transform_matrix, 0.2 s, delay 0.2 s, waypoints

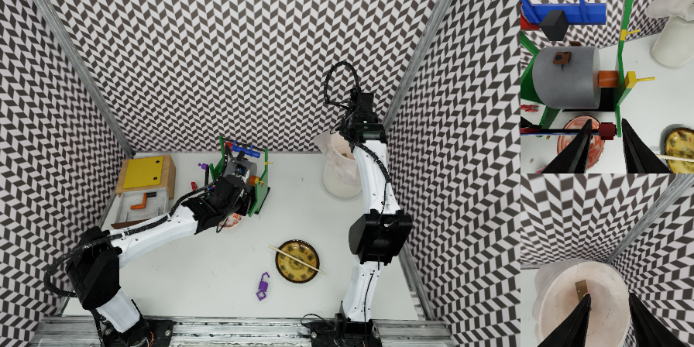R 556 -392 337, 75 -43 -50, -21 -88 43, 50. L 382 3 178, 73 -29 -62, -37 -93 0, 40. Camera -103 -68 887, 63 2 -78, 1 -100 -1
right matrix: 0.628 -0.214 0.748 0.556 0.215 -0.876 -0.431 -0.392 0.748 0.432 -0.504 0.337; gripper: 0.050
left matrix: 0.577 -0.373 0.726 0.382 -0.235 -0.928 -0.289 0.003 0.782 -0.004 -0.623 0.178; gripper: 0.040

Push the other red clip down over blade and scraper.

right matrix: 0.628 -0.214 0.748 0.555 0.219 -0.874 -0.434 -0.392 0.747 0.436 -0.502 0.338; gripper: 0.051
left matrix: 0.582 -0.372 0.723 0.374 -0.236 -0.928 -0.287 0.006 0.778 -0.004 -0.628 0.188
